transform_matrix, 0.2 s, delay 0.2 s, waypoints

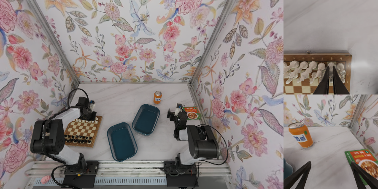R 369 -328 89, 94 -10 -34, -9 -99 4, 95. L 333 311 42, 33 -3 -94, -8 -100 0, 9. Camera -120 -60 882, 63 -1 -77, 0 -100 1
right matrix: 0.342 -0.094 0.935 0.369 0.001 -0.995 -0.101 -0.328 0.940 0.036 -0.340 0.089; gripper: 0.095
left matrix: 0.942 -0.081 0.326 0.333 -0.076 -0.997 -0.028 0.311 0.328 0.001 -0.945 0.042; gripper: 0.009

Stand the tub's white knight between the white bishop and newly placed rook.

right matrix: 0.341 -0.095 0.935 0.369 -0.001 -0.995 -0.101 -0.328 0.940 0.033 -0.339 0.090
left matrix: 0.941 -0.082 0.329 0.333 -0.077 -0.997 -0.028 0.311 0.330 0.001 -0.944 0.042; gripper: 0.023
